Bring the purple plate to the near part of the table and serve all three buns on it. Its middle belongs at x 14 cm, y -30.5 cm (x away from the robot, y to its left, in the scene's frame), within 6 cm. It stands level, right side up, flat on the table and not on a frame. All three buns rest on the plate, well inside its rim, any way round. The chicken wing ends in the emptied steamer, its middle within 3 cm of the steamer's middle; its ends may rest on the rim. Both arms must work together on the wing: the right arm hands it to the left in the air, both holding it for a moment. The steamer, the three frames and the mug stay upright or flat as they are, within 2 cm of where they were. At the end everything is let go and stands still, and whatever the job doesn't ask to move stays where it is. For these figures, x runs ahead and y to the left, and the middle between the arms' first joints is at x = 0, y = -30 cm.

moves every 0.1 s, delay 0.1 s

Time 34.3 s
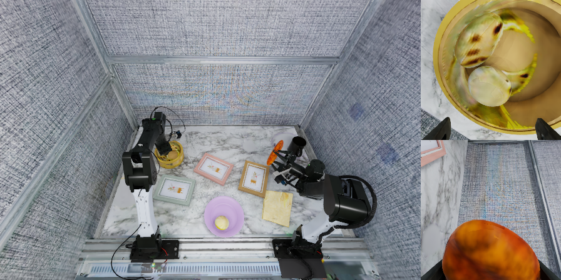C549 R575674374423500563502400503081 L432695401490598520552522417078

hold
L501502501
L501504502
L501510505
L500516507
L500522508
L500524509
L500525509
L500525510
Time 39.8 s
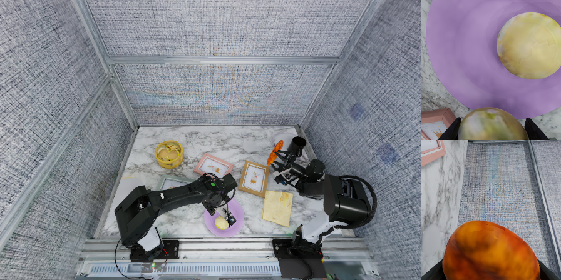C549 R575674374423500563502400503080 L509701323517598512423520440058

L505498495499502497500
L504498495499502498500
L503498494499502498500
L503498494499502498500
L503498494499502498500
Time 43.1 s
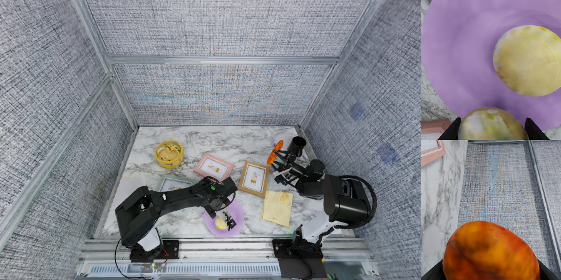C549 R575674374423500563502400503080 L510708320518598510421521442058

L508523503
L507516504
L505510503500498499519
L503508502500498500519
L501508501499498501512
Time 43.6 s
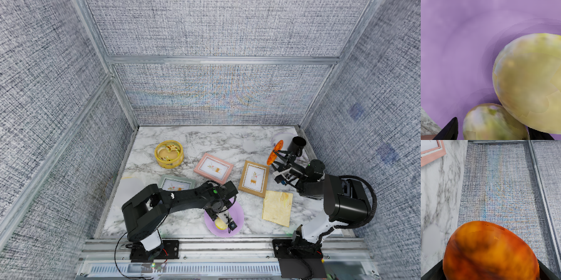C549 R575674374423500563502400503080 L512711321521597511421523443076

L500508501
L498501500
L497494499
L495476500
L494458501
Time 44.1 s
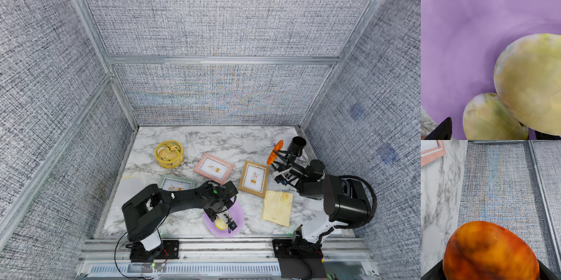C549 R575674374423500563502400503080 L511709320519598510421522442076

L488450514501494499500
L479453524502490498500
L462471542501483500500
L452483555501479501500
L448488564502477501495
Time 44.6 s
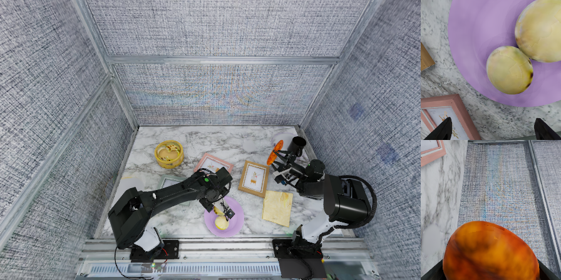C549 R575674374423500563502400503080 L503696332521596516432526431076

L449488568504478500495
L451487569506480499494
L450489570506481500494
L449493569505482501494
L448494570505482501494
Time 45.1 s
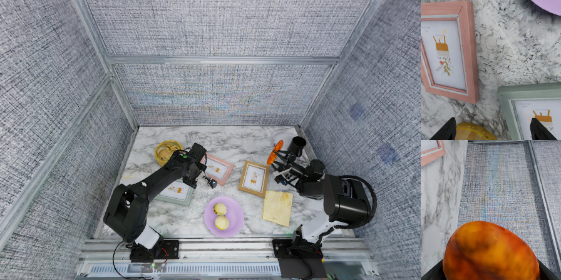C549 R575674374423500563502400503080 L480691359515595527458531415066

L446493570506484501494
L445493571507485502494
L443493570507487502494
L441494568506487503494
L443496563505489503494
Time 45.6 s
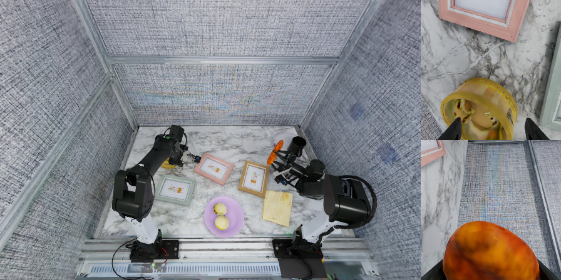C549 R575674374423500563502400503080 L458688386507593536478537410056

L445499558505491503494
L456505546503493503500
L465511537501495503500
L479516527500497502500
L488519521
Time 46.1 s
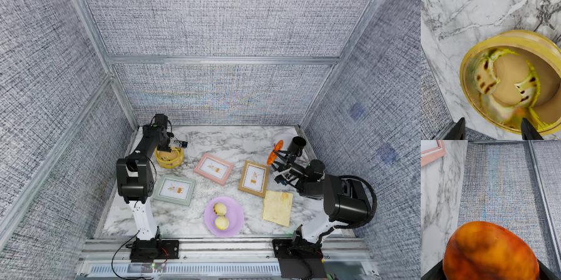C549 R575674374423500563502400503080 L442689404502591541487541410051

L493519515
L494516514
L494512513
L494510512
L494509510
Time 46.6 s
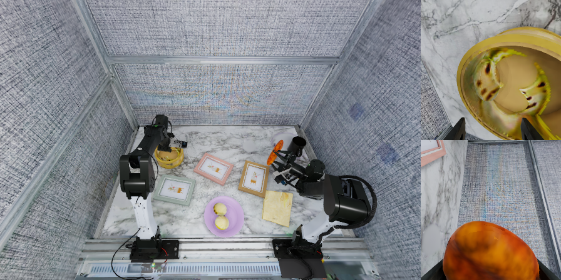C549 R575674374423500563502400503080 L441693406502591541486541410051

L494509508
L494508507
L494507507
L494508507
L494508507
L494508507
L494508507
L494508507
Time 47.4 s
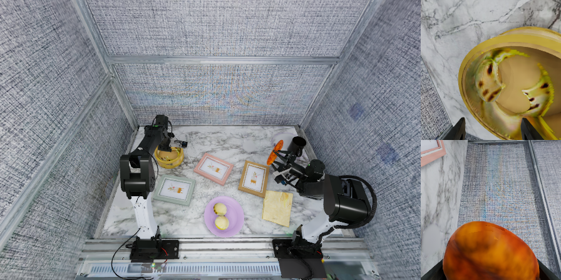C549 R575674374423500563502400503080 L442694406502591541486541410051

L494506506
L495501504
L496497503
L498497502
L499498501
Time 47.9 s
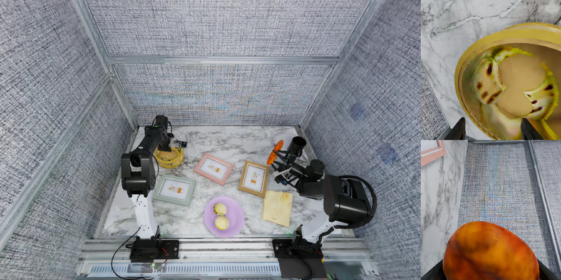C549 R575674374423500563502400503080 L440696408501591541487540409051

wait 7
L500503502
L501507504
L501516508
L501525512
L501531514
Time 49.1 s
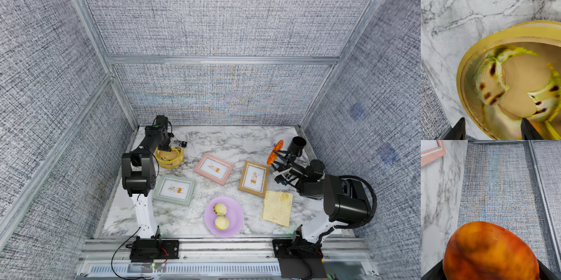C549 R575674374423500563502400503080 L440699410500591541487541410051

L501532515
L501526514
L501520513
L501512510
L501509508
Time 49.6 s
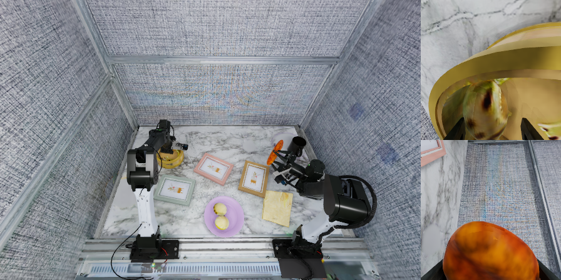C549 R575674374423500563502400503080 L440709414500591540487540409051

L501506504
L501504502
L501504501
L501503501
L501503501
L501503501
L501503501
L501503501
L501503501
L501503500
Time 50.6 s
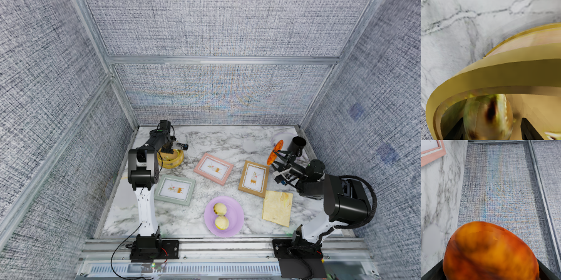C549 R575674374423500563502400503080 L440711415500591541487540409051

hold
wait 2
L501501500500501500495
L501501500500501500495
L501501499500500500490
L501501498499500500490
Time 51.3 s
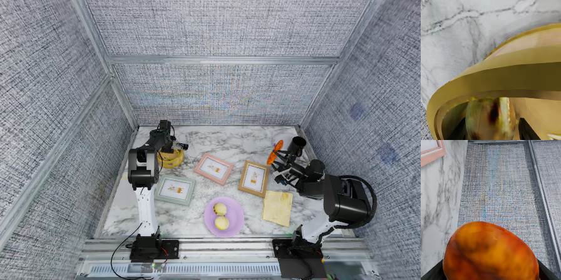C549 R575674374423500563502400503080 L440710416500591542487542410043

L502498496499500500490
L502494495499500500490
L504482493499500500490
L505470492499500500490
L507457489499500500495
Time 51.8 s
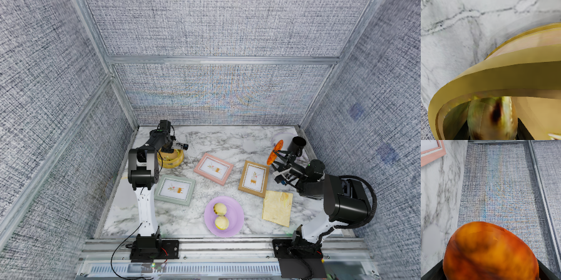C549 R575674374423500563502400503080 L440710415500591541487541410038

L510445487500500500495
L517440480500500500495
L522440474500501500505
L534452461498503500500
L543464452495506500500
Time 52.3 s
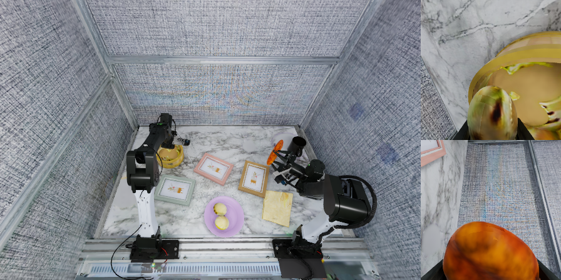C549 R575674374423500563502400503080 L446694412500591542483541410038

L554479439492510500500
L561491430489514501500
L562498425488516502500
L561498425489517503500
L558496425490518504500
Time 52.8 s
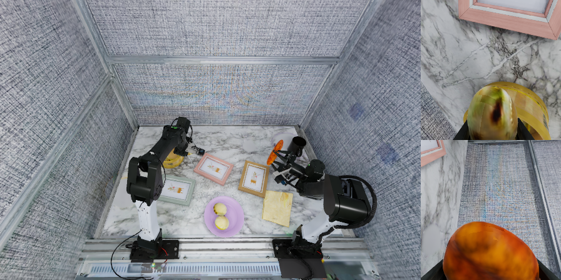C549 R575674374423500563502400503080 L472691389507595531462531413038

L555495424490519504500
L553496423490520505500
L550497422490521506500
L548498420490522507500
L545498419490523508500
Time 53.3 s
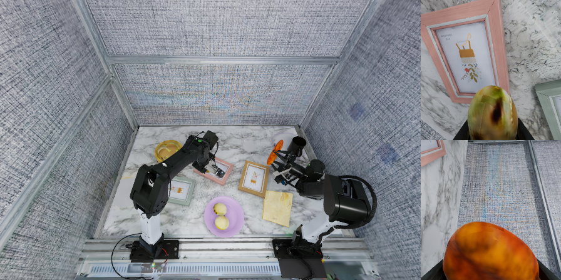C549 R575674374423500563502400503080 L499691362510598519433521429038

L542498419491524509500
L540497419491524510500
L538497423492523511500
L537499427493523511500
L527507438494519512500
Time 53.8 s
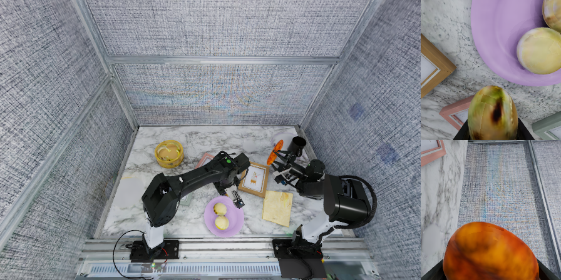C549 R575674374423500563502400503080 L525691329507599509408509462038

L517511447495515512500
L504514465496508510500
L496516480497504508500
L491515490498500506500
L489517494498499506500
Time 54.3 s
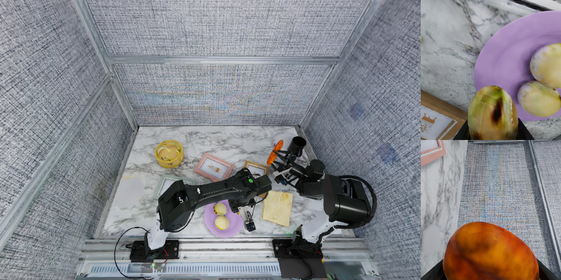C549 R575674374423500563502400503080 L531695318502600506404503473038

L488516495498499505500
L489514496498499505500
L490509495499499504500
L490505495499499504500
L489504495499499504500
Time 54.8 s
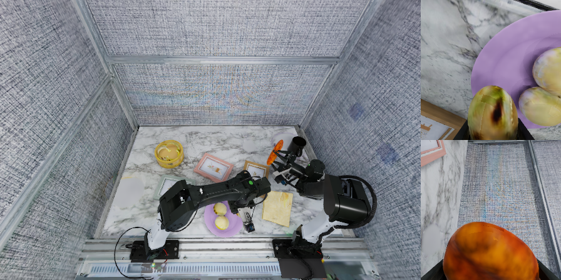C549 R575674374423500563502400503080 L531699318501600506404502473038

L488504495498499505500
L488504494498499505500
L488503494498499505500
L488503494498499505500
L488503494498499505500
L488503494498499505500
L488503495498499505500
L488503495498499505500
L489503496498499504500
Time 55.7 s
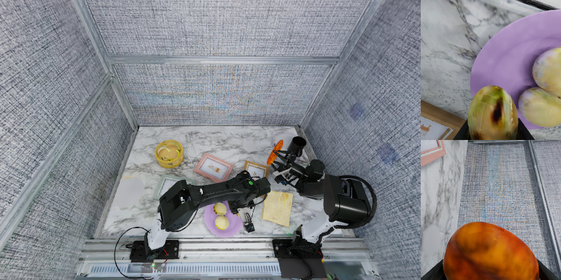C549 R575674374423500563502400503080 L530699318500600505404501473038

L491502496499499503500
L492502496499499503500
L494500496
L494499497
L494499497
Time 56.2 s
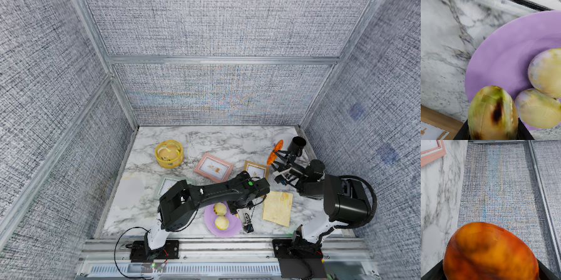C549 R575674374423500563502400503080 L529700318499600505404500473038

L494499497
L494499497
L494500497
L495499498
L496499498
L497499499
L498499499
L498499499
L498503499500500501507
L497508499
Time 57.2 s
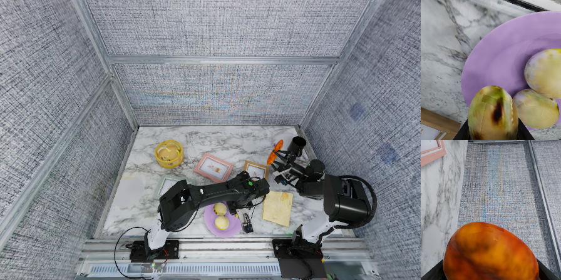C549 R575674374423500563502400503080 L528700318497600504404499472038

L497518498
L498526499
L502527500
L505525501
L507519502501500497500
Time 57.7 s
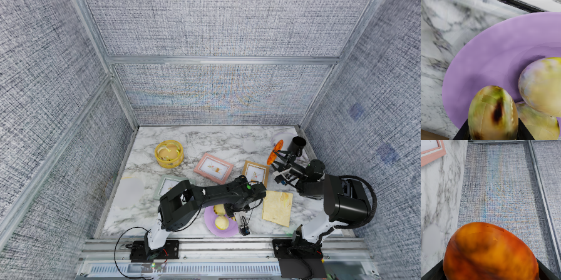C549 R575674374423500563502400503080 L526709317494600503404495472039

L506514502501500497500
L506508501501500497515
L505505501501500498515
L504503501500500499509
L503503500
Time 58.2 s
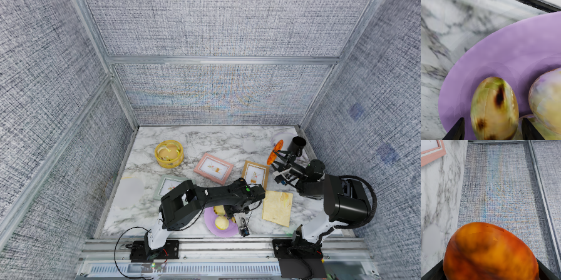C549 R575674374423500563502400503080 L527711317496600504404498472052

L502495500
L503486500
R500500500500500500507 L503468499500499499500
L503451499500498498500
L501449501499492494500
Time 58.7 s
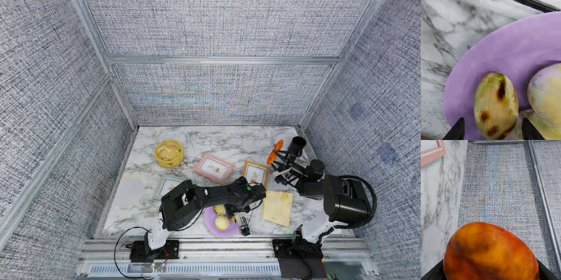C549 R575674374423500563502400503079 L528707317496600504404497471052

L497452502498486491500
L494463504495476485500
L496473509492468481500
L497481512490462477507
L502485513489461474507
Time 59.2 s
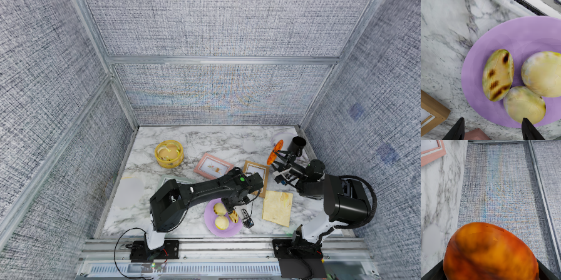C549 R575674374423500563502400503079 L523696321510599499419508441057

L507484513488461472510
L511481514488461469507
L513478516487461468509
L512477517486462467506
R496500499500498500500 L512474519485463466509
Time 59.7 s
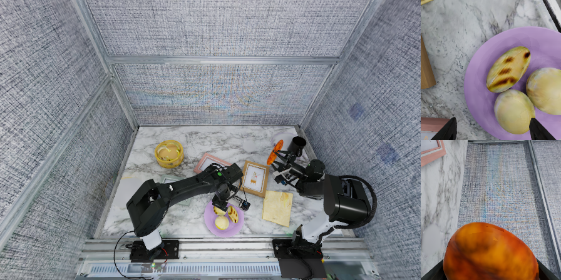C549 R575674374423500563502400503079 L520695325534594496457512411069

R492500499 L512472521484465465506
R481500496501494500500 L512469521483466464509
R470500494501491499500 L511467522482468463506
R457501488501486499500 L509465522481470463509
R450501484502484499500 L507462523480472462506
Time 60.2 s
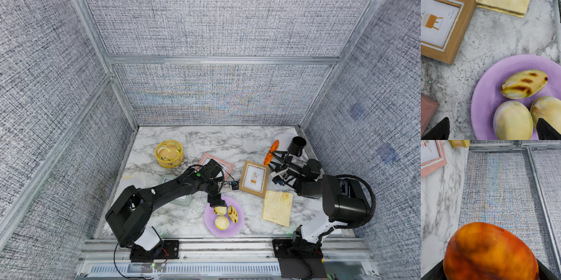C549 R567674373417500556502400503079 L516693331563578500506495400083

R444501479503482499500 L505460524479475461509
R443501476503481498500 L502457523479477460506
R444502472504481498500 L499455523479480459507
R446502469504481498500 L497452522479483459500
R448502466503481499500 L495450521480487460500
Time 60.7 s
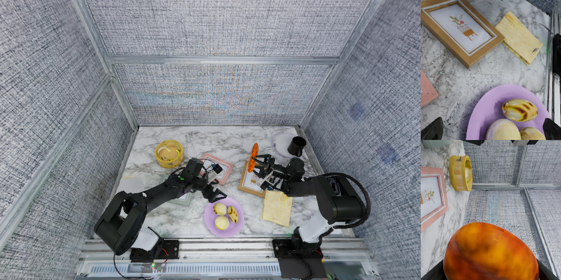C549 R543674362405500532500400501079 L512689339586550507533455417094

R450503463503481499500 L493449519482491462500
R453503461503481499500 L491450515484495465500
R455503460503482499500 L489455513485498468500
R462503462503484500500 L489460510486501472500
R467503465503485500500 L488462507488502475500
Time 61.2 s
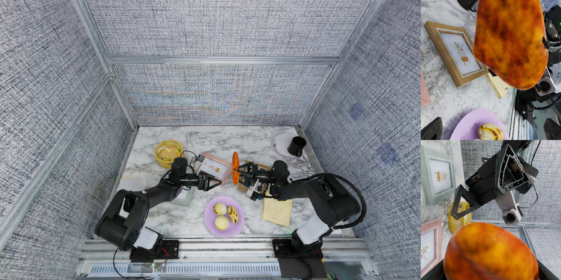C549 R521674344400500503500400498079 L506680347598517512521419445094

R476503471503488500500 L489464504492503480500
R481504476502490500500 L489466501496504484500
R487503483502493500500 L492471500500504488500
R491503488502495500500 L494477498502503491500
R495503494502497500500 L497483497504503494500
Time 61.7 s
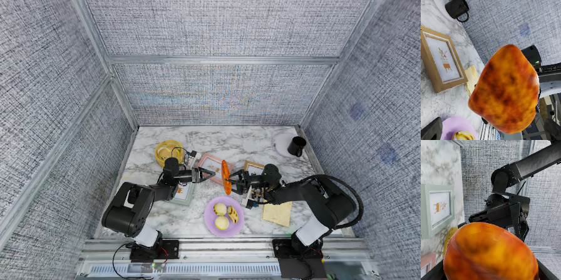C549 R515674336400500492500400497079 L503674349599504510508411456094

R497503497 L498487497505502496500
R498503498 L498489499506502497500
R498503498 L498490499507501498500
R498503498 L498491500507501498500
R498503498 L498491500507500498500
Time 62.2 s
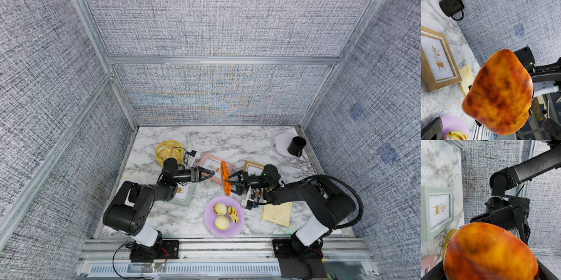C549 R515674336400500492500400496079 L502673348600502509506410457094

R498503498 L498490500507500498500
R498502498 L498491500507500498500
L498491500508500498500
L498491500508500498500
L498491500508500498500
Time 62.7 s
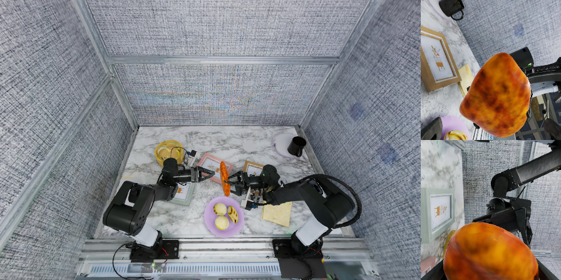C549 R514675336400501491500400496079 L502672348600502508506410457094

L498491500507500498500
L498492500507500498500
L498492500507500498500
L498492500507500498500
L498492500507500498500
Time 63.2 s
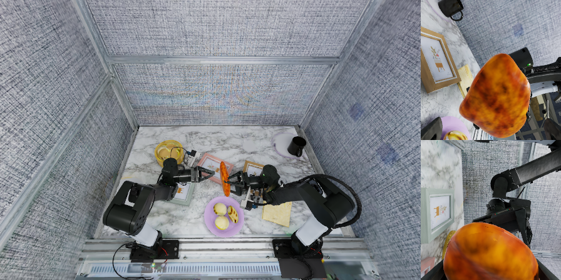C549 R514675335400500490500400495079 L502672348600502509505410457094

L498492500507500499500
L498492500507500499500
L498493500507500499500
L498492500507500498500
L498492500508500498500
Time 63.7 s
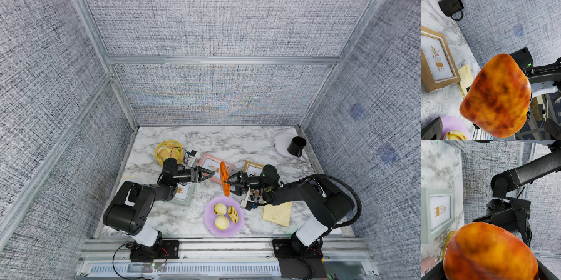C549 R514675335400500490500400495079 L502672348600502509505410458094

L498491500508500498500
L498492500507500499500
L498492500507500499500
L498492500507500499500
L498491500508500498500
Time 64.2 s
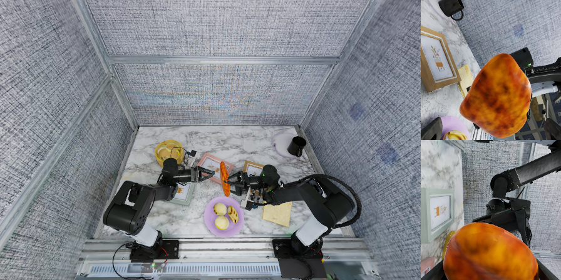C549 R514675335400500490500400495079 L502673348600502509506409458094

L498491500508500498500
L498491500508500498500
L498491500508500498500
L498492500508500499500
L498492500507500499500
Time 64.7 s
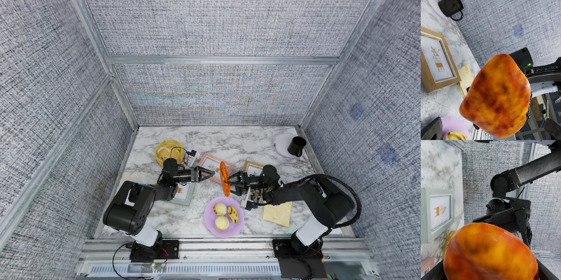C549 R514675335400500490500400495079 L502672348600502509505410458094

L500490501508499498500
L502488503510498498500
L507484506512495498500
L511480510514492497500
L518478511515492497500
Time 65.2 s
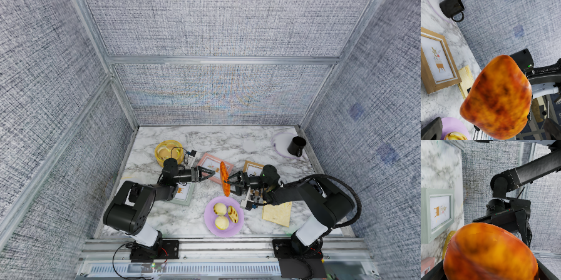C549 R514675335400500490500400495079 L505672349599502511507410457094

L521476512516492497500
L522477513515493497500
L523479514514494497500
L519485510512495497500
L516488506511496497500
